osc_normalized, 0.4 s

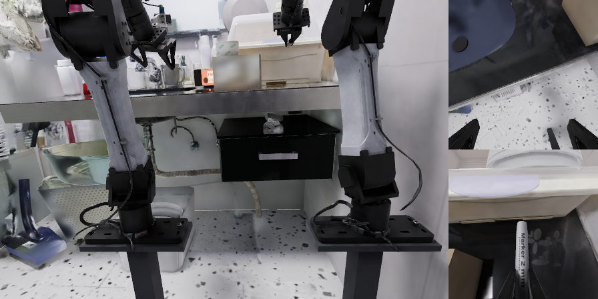R 422 -157 880, 79 -10 -61, -11 -99 2, 14. L 290 242 828, 62 -9 -78, -33 -93 -16, 94. Camera -406 6 760, 96 8 -27, 7 -100 -6

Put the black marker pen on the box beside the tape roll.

[0.001, 0.286, -0.005, -0.004, -0.033, 0.097, 1.00, 0.000, 0.000, 0.000, 0.000, 0.000, 0.000, -1.00]
